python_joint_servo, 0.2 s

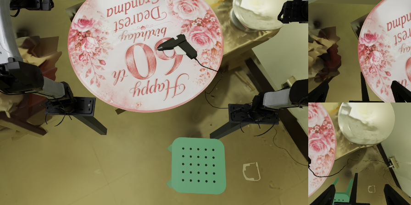R joints -9 76 95 -83 -5 -11, 276 -429 543, 44 2 -90, 6 -100 1, 74. L joints 14 78 98 -84 6 11, 277 451 552, 46 1 -89, 3 -100 0, 95. Camera -259 25 1187, 30 1 -95, 5 -100 0
right.servo_j([-0.158, 1.326, 1.653, -1.445, -0.085, -0.200])
right.gripper.move(0.074)
left.servo_j([0.236, 1.355, 1.708, -1.461, 0.099, 0.185])
left.gripper.move(0.095)

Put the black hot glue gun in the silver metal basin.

right.servo_j([0.035, 1.289, 1.502, -1.353, -0.045, -0.129])
